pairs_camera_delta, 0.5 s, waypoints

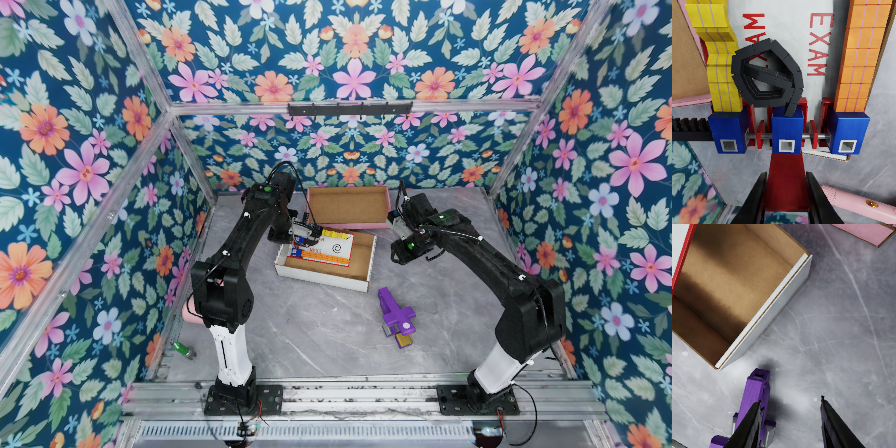R 189 92 873, -23 38 89, 87 -33 37, 43. L -146 36 912, 6 42 91, -19 90 -40, 27. Camera 910, -2 -61 -79

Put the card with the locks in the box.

R: position x=+0 y=-19 z=-16 rotation rx=+10.1 ry=-17.2 rz=-13.3 grip=+5 | L: position x=-2 y=+3 z=+11 rotation rx=-0.6 ry=+0.4 rz=+1.2 grip=-27
